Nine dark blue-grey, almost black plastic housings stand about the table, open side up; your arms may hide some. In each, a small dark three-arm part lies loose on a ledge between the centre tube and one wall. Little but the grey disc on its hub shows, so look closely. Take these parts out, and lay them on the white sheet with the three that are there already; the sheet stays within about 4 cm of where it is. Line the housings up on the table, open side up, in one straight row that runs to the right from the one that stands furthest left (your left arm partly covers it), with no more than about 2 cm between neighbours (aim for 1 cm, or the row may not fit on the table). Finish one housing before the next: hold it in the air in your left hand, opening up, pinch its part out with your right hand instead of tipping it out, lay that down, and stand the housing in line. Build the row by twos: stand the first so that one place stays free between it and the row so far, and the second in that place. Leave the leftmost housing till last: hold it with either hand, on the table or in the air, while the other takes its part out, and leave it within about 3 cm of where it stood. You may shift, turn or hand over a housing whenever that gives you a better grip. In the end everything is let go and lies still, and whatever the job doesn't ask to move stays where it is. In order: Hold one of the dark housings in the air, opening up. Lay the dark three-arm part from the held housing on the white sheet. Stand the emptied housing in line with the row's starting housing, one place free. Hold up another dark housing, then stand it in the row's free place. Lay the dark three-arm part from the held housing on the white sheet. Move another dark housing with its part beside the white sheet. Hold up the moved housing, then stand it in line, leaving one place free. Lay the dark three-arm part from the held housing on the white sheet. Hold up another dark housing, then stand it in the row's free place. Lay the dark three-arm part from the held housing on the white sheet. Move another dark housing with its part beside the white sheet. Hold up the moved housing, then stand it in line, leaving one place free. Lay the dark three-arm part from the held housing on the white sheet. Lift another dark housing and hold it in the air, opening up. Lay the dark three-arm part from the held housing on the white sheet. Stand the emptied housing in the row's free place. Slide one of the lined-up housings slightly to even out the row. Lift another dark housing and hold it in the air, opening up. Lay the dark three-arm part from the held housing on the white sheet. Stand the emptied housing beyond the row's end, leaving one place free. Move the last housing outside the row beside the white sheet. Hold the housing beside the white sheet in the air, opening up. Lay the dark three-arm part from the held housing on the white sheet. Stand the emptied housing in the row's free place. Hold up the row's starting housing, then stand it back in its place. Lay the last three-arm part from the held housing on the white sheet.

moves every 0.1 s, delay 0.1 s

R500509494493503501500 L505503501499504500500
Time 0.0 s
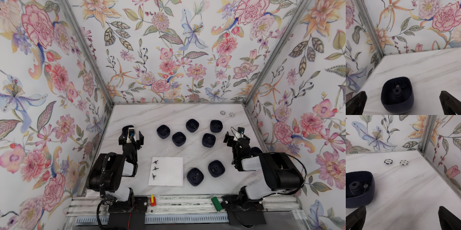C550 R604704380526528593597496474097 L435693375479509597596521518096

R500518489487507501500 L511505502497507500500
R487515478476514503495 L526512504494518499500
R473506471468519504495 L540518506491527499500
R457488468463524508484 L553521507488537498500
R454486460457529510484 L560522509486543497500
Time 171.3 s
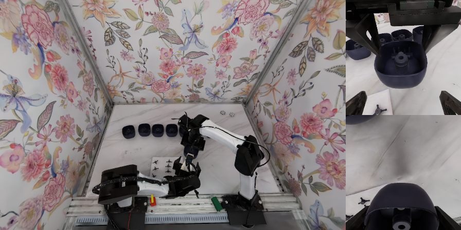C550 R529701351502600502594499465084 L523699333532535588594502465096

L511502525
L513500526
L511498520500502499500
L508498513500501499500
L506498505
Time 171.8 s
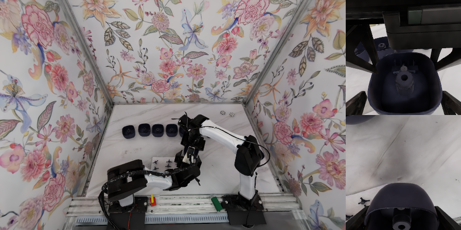C550 R529701351502600502594499465084 L526700343530536588594503466096

L504499501
L502500500
hold
hold
hold
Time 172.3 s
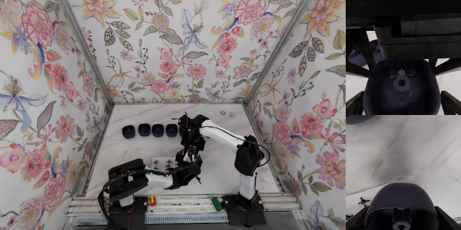C550 R529701351502600502594499465084 L527700344531536588594503466096

L501500499500500500492
L500500500500500500492
L500500500500500500484
L500500500500500500484
L500500499500500500486
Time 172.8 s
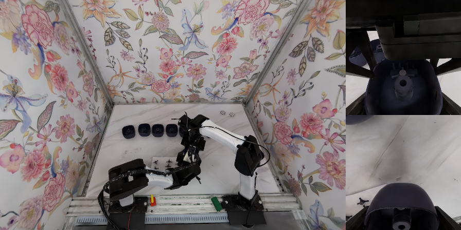C550 R530701351503600502594498465084 L527700344531536588594503466083

L500499499500500500487
R499500500499500501514 L500499499500500500492
R499500500499500501513 L500499499500500500492
R500500499499500500510 L500499499500500500492
R503500499
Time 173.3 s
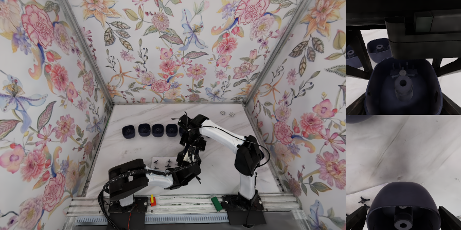C550 R529701351501600501594499465095 L527700344531536588594503466083

R505493500
R505486501499500498500
R505477503499500499492
R506473504499500498492
R507481502499500498484
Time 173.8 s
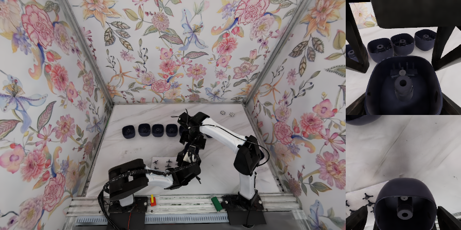C550 R528695353500600503594501466088 L526700344531536588594503466083

R507490501499500498484
R509499498498500497484
R509502499498500497484
R507501501499500498484
R506501501499500498484
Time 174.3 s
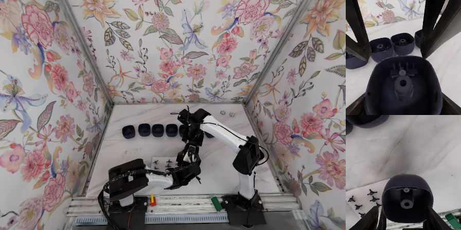C550 R528692353500600503594501466057 L526700344531536588594503466083

R506501501499501498488
R506501501499501498494
R505501501
R504500501
hold
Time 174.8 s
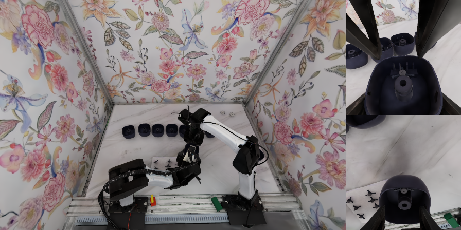C550 R529692353501600501594499466046 L526700344531536588594503466083

hold
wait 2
R498502500502499501500
R496503499504498501500
R495511496504497502500
R495517494505496502500
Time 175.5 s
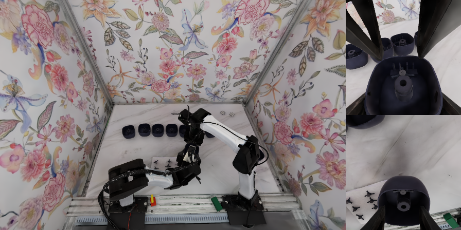C550 R530694353503600501594498466046 L527700344531536588594503466083

R496517494504497503500
R495513496505497504500
R495505499505498504500
R496501499504499503500
R497496499504499503500
